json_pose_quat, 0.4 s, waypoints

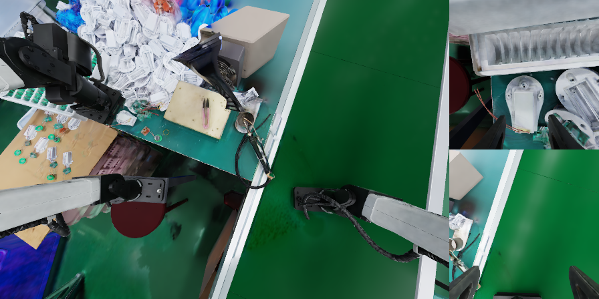R 276 -350 306, 44 3 -90, 0 -100 -3, 94. L 252 391 51, 11 32 -94, 94 -33 0, 45. Camera 74 4 442, 17 3 -99, 5 -100 -2
{"right": {"position": [0.276, -0.350, 0.306], "rotation": [0.014, -0.974, 0.005, -0.227], "gripper": 0.094}, "left": {"position": [0.252, 0.391, 0.051], "rotation": [0.100, -0.804, -0.568, -0.142], "gripper": 0.045}}

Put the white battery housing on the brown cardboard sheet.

{"left": {"position": [0.251, 0.394, 0.023], "rotation": [0.098, -0.806, -0.567, -0.136], "gripper": 0.046}}
